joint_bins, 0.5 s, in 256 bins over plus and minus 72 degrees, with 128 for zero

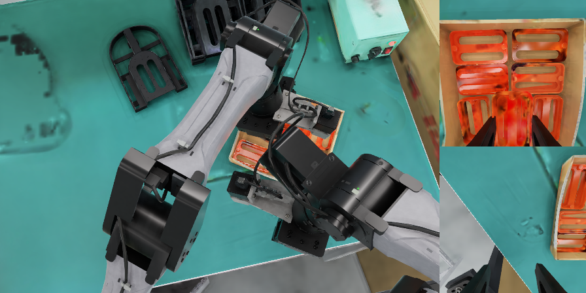R joints 33 69 51 -62 -4 -24, 171 -97 104, 8 15 -99, 85 -53 -1, 51. L joints -40 140 127 -75 18 82, 335 -117 51, -18 -23 -96, -84 54 2, 40. Camera 81 31 822, 30 -6 -95, -21 -98 0

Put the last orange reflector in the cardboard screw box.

128 128 128 128 128 128 143 128 128 128 128 128 128 79
